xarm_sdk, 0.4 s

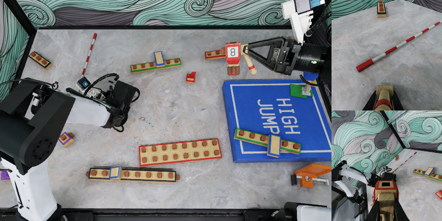R 353 -178 321, 32 94 -11, 73 -32 -60, 21. L 394 265 14, 58 63 -51, 74 -67 1, 21. Camera -3 7 717, 45 0 -89, 0 -100 0
right.set_servo_cartesian([352.7, -178.0, 320.6, -100.8, -52.2, -10.1])
right.set_gripper_position(187)
left.set_servo_cartesian([394.4, 264.8, 14.2, 179.3, -59.3, 48.4])
left.set_gripper_position(188)

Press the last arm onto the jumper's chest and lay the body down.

right.set_servo_cartesian([353.0, -178.0, 320.8, -100.8, -52.2, -10.1])
right.set_gripper_position(72)
left.set_servo_cartesian([393.4, 259.5, 48.4, 180.7, -59.4, 45.2])
left.set_gripper_position(72)
